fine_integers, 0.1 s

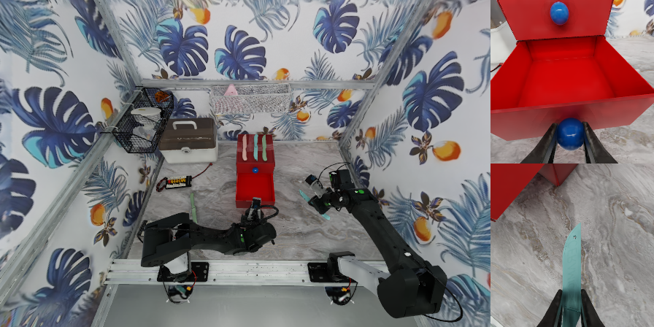R 245 -234 143, 38 31 -87, 61 -79 -1, 18. L 228 13 119, 94 -12 -32, -14 -99 -3, 28. Camera -127 56 862, 63 0 -77, 0 -100 0
24547,-23448,14283,-27284,-9324,-7133,1770,22815,1271,11948,24919,-2004,18019,2837

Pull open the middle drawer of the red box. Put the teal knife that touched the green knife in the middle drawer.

25184,-21552,16378,-27161,-9928,-6910,0,21419,1879,11964,24966,-2080,17815,0
